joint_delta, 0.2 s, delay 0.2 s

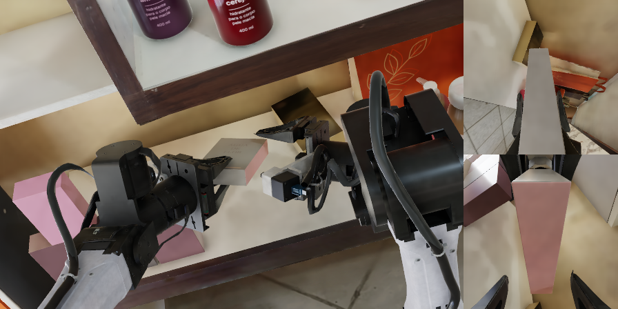R joints 4 98 25 66 -60 -67, 335 -12 145, 44 90 -5, 44 -17 88, 63. L joints -11 55 31 -6 25 -85, 294 48 178, 70 -57 -44, 43 -16 89, 24. Camera -298 -117 850, 67 16 -73, -6 -96 -27

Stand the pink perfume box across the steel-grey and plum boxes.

R534523518519533512501 L500500500500500500476
